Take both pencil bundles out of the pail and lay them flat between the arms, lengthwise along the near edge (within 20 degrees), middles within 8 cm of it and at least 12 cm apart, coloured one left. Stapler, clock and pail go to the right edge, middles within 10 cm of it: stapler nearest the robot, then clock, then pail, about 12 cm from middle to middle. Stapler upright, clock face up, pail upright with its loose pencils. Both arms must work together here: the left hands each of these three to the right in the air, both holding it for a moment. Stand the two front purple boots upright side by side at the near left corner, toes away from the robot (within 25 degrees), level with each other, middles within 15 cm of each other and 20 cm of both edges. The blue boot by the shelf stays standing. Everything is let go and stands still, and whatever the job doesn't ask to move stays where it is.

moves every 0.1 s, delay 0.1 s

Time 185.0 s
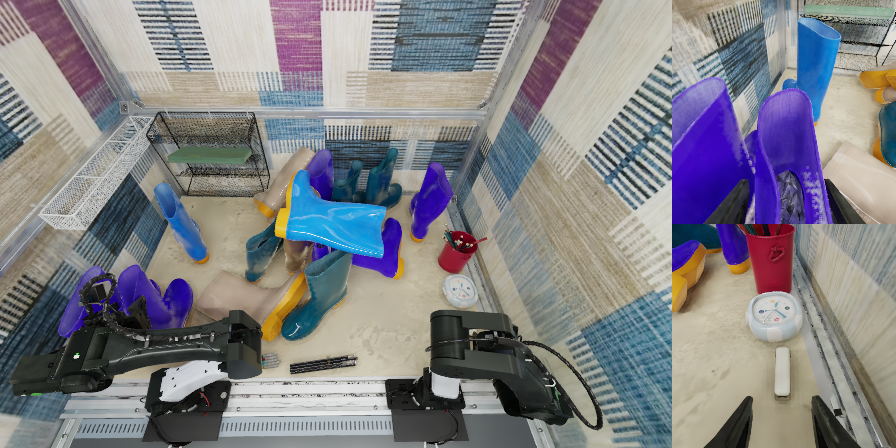C550 R601695311512545589599500487045 L381653318471535589595501530052

L502498503503502500511
L502497503503502500511
L501497503503502500507
L501497502503502501500
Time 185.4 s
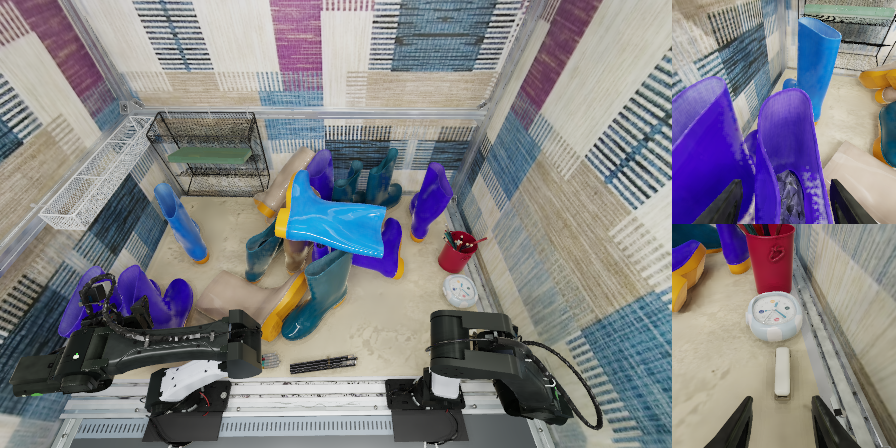C550 R601695311512545589599500487045 L381653318471535589595501531062

L501498502503502501500
L501498503503502501500
L502497503503502500515
L501498502503502501515
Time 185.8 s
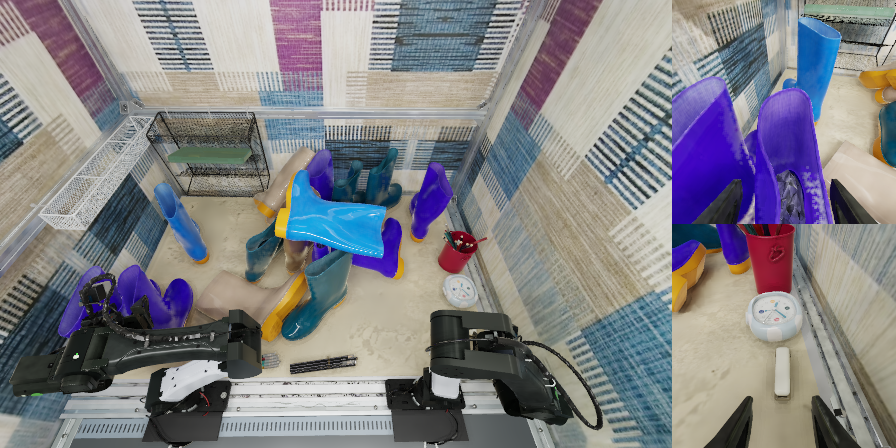C550 R601695311512545589599500487045 L381653318471535589595501531066

L501498502503502501509
L501498503503502501500
L502498503503502501500
L501497502503502501500
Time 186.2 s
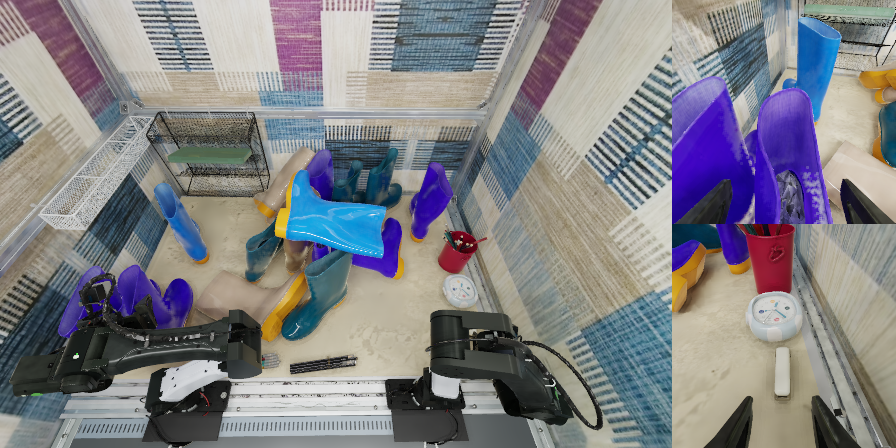C550 R601695311512545589599500487045 L381653318471535589595501531077

L501487503502502501500
L501477503500502500500
L501464504499502500500
L500454505500502501500
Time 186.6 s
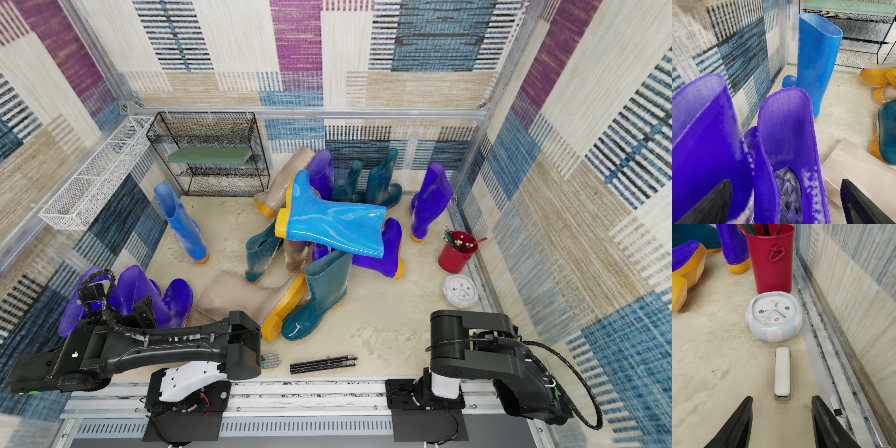C550 R601695311512545589599500487045 L381652318472538588595499531077

L499450506500502501500
L499451506500502499500
L499465505
L499480504
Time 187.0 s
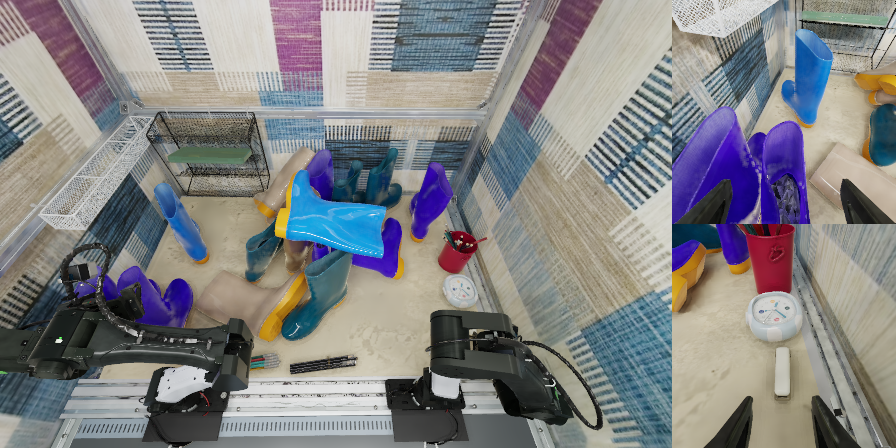C550 R601695311512545589599500487045 L381638319472542586595502530077

L500492503503501499500
L501493504503502501500
L501492504504503502500
L501491505504503503500
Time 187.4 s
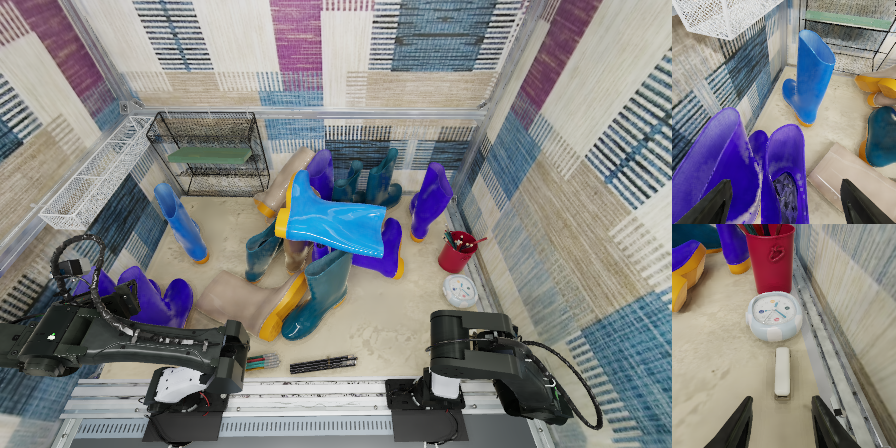C550 R601695311512545589599500487045 L381637318472544585595498532077

L500490504504503504500
L500491504504503504500
L500492503503502504500
L500494502502502503500
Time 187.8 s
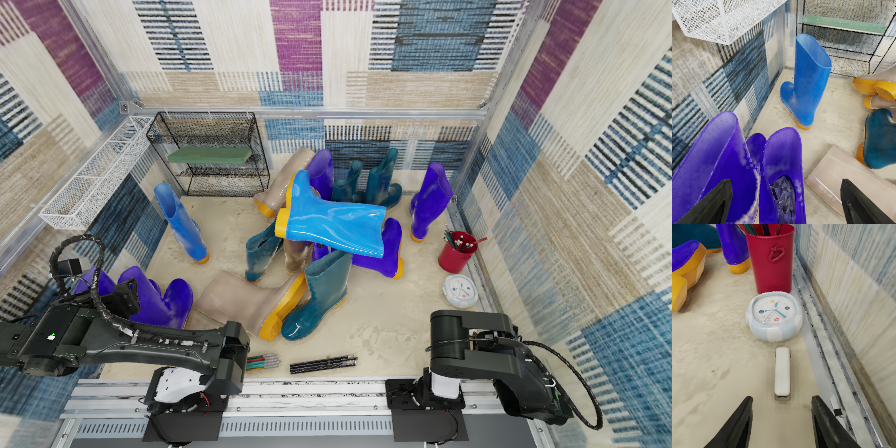C550 R601695311512545589599500487045 L381636319473542587595498530077

L500496501
L500498501
hold
hold
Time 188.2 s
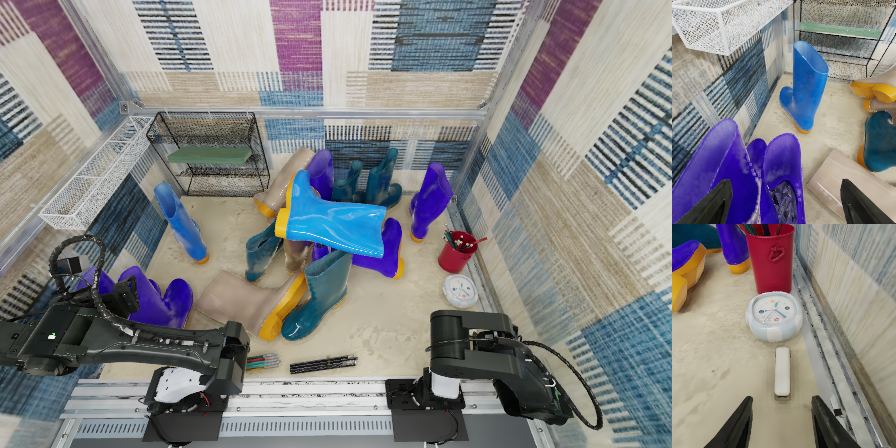C550 R601695311512545589599500487045 L381634320473540588596500529077

hold
hold
hold
hold
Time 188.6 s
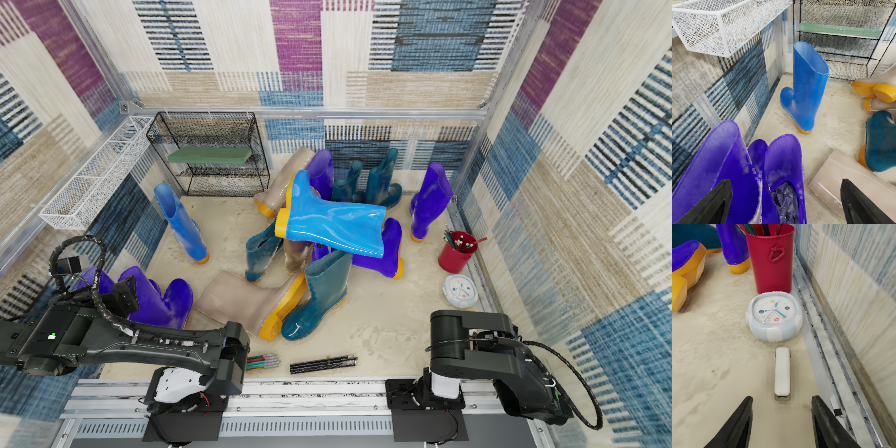C550 R601695311512545589599500487045 L381634320474540588596501528077

hold
hold
hold
hold
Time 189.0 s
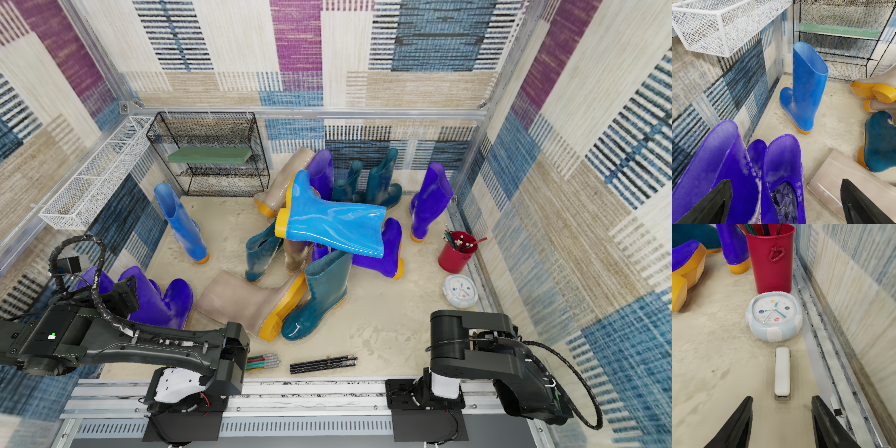C550 R601695311512545589599500487045 L381634320474540588596500529077

hold
hold
hold
hold
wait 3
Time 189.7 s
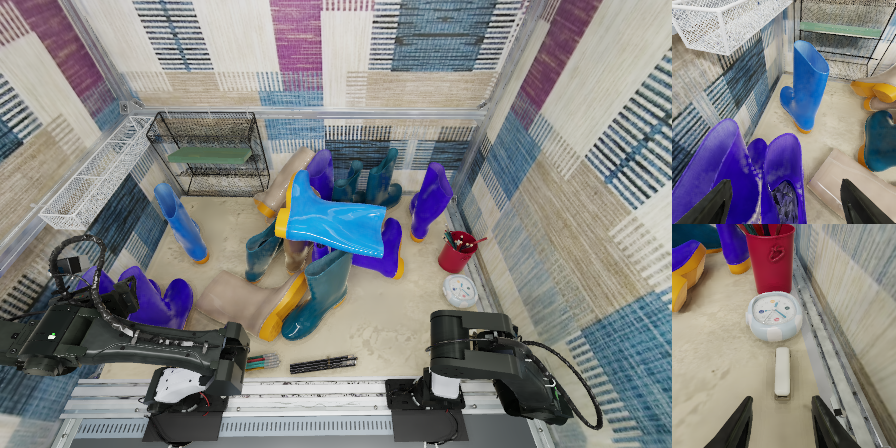C550 R601695311512545589599500487045 L381634320473540588596500529077

hold
hold
hold
hold
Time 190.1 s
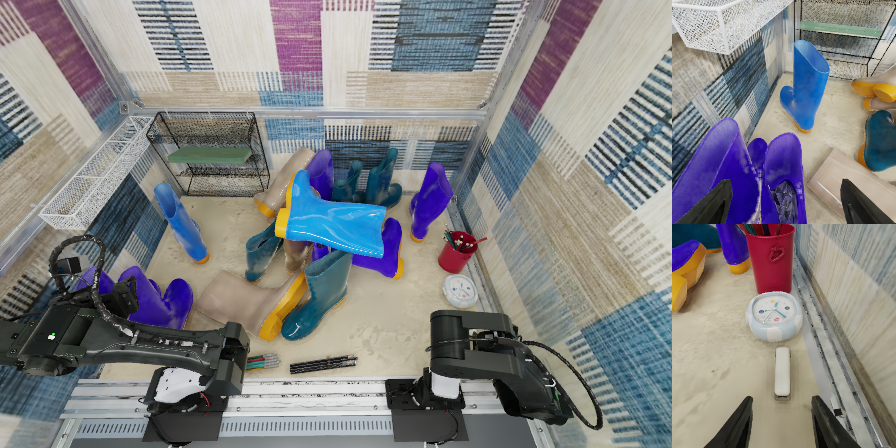C550 R601695311512545589599500487045 L381634320474541588596500529077

hold
hold
hold
hold
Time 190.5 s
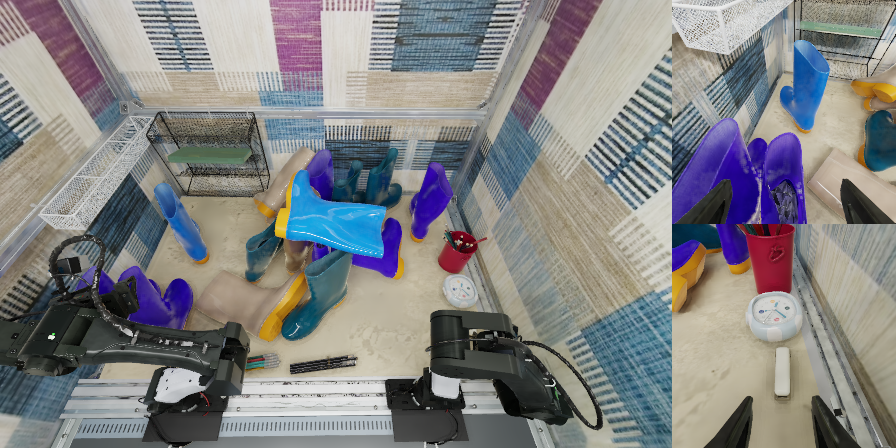C550 R601695311512545589599500487045 L381634320474541588596500529077

done
